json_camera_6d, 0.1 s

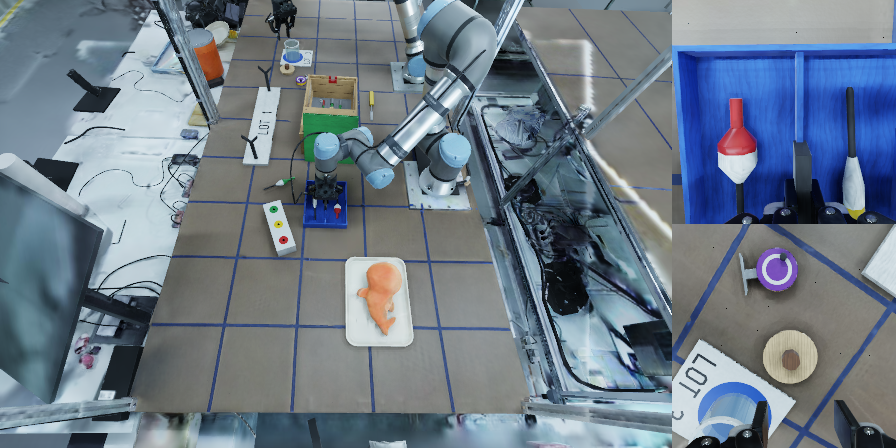R -263 -938 1452, -4 49 87, -83 47 -30, 46. L -40 -96 1153, -4 48 87, -100 -2 -3, 11. Camera 1014, 3 -48 -87
{"right": {"position": [-0.263, -0.938, 1.452], "rotation": [0.552, 0.739, -0.387, -0.833, 0.468, -0.296], "gripper": 0.046}, "left": {"position": [-0.040, -0.096, 1.153], "rotation": [0.000, 0.875, -0.484, -0.999, -0.017, -0.031], "gripper": 0.011}}

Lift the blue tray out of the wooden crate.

{"right": {"position": [-0.263, -0.938, 1.452], "rotation": [0.552, 0.739, -0.387, -0.833, 0.468, -0.296], "gripper": 0.046}, "left": {"position": [-0.040, -0.095, 1.155], "rotation": [0.002, 0.875, -0.484, -0.999, -0.014, -0.029], "gripper": 0.000}}
